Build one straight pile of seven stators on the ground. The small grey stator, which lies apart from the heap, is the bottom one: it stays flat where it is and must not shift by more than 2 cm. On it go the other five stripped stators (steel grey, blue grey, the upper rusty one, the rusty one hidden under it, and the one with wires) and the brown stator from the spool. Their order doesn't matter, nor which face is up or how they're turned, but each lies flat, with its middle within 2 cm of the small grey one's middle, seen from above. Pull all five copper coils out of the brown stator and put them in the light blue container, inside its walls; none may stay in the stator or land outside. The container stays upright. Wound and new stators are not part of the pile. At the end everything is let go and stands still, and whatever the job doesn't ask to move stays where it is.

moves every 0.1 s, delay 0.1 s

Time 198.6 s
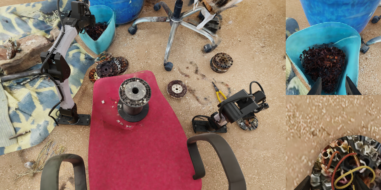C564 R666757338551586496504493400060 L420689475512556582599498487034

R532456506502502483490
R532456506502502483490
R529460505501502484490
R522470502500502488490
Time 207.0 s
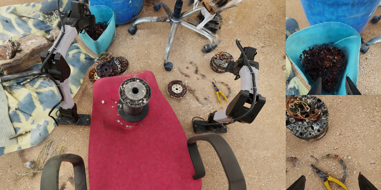C564 R642718395534584542586490449075 L420689475512556582599498487034

hold
hold
hold
hold
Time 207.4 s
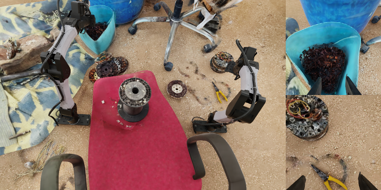C564 R642718395534584542586491449075 L420689475512556582599498487034

hold
hold
hold
hold
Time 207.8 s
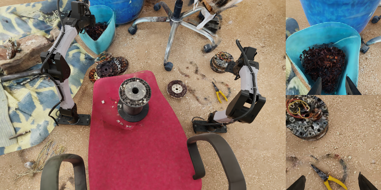C564 R642718395534584542586491449075 L420689475512556582599498487034

hold
hold
hold
hold
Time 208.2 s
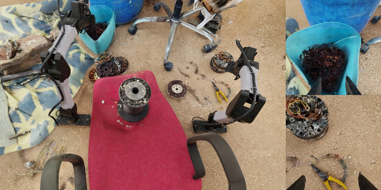C564 R642718395534584542586491449075 L420689475512556582599498487034

done
